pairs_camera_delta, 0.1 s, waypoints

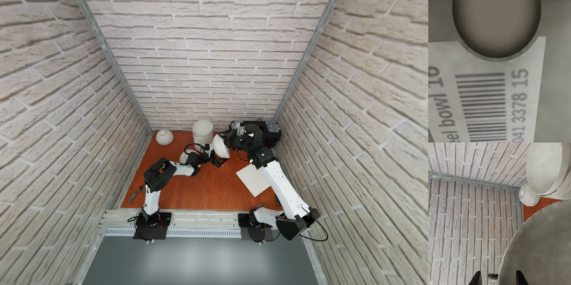R 35 -36 635, -73 -33 60, 33 59 73, 27. L 64 60 739, 93 -31 -19, 11 74 -67, 93. Camera 877, 1 -64 -77

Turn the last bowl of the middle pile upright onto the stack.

R: position x=+0 y=+0 z=-1 rotation rx=-0.4 ry=+0.1 rz=-0.2 grip=-27 | L: rotation rx=+0.3 ry=+0.1 rz=-0.1 grip=-1
